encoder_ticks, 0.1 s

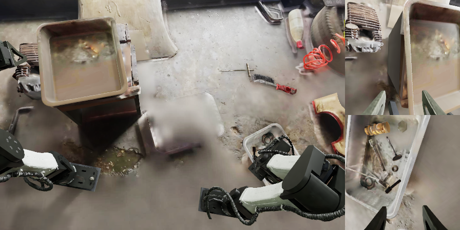R joints -31 101 19 7 19 95, 167 -451 160, 5 -41 -91, -78 55 -29, 50. L joints 44 89 87 -73 26 15, 286 460 460, 48 -15 -86, 33 -88 34, 51. Camera 21 0 1057, 31 -4 -95, 18 -98 10
1701,3199,2265,2132,2264,3127,50,2543,3060,3043,1223,2345,2223,51

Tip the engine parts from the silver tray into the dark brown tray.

1695,3252,2292,2144,2294,3232,50,2534,3078,3069,1184,2335,2201,50
